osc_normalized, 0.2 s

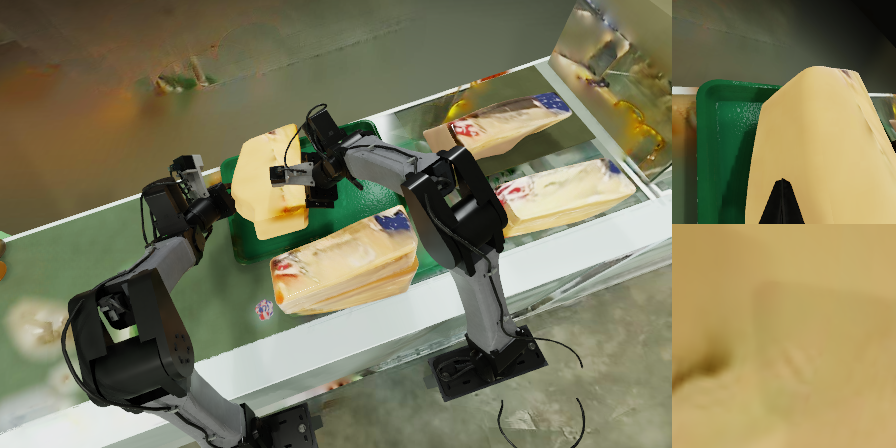R 469 -4 49, 33 47 -82, 94 -21 26, 80. L 502 153 94, 70 -53 -48, -28 -82 50, 0. Camera 3 2 770, 44 -5 -90, -30 -95 -9

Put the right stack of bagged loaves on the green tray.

[-0.006, -0.001, -0.014, 0.019, -0.005, 0.018, -0.75, -0.005, 0.005, -0.025, -0.007, 0.026, -0.016, 1.00]
